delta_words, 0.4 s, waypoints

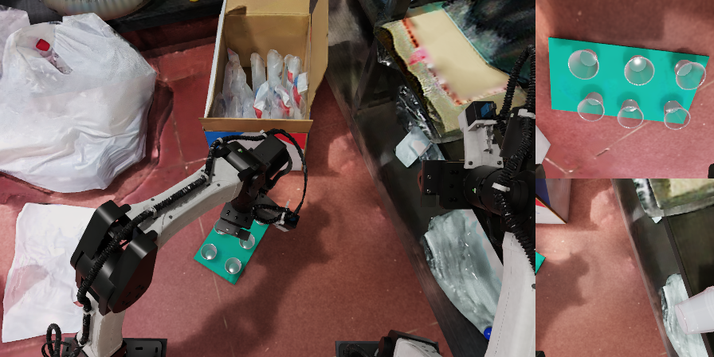R 291 588 251, 1 87 50, 100 -1 0, 94. L -49 850 278, -1 100 -1, -37 -2 -93, 94. Camera 1055, 0 92 39, 100 0 0

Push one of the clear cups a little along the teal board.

R right 0 L left 24 down 37 away 8 ccw 11 close 13
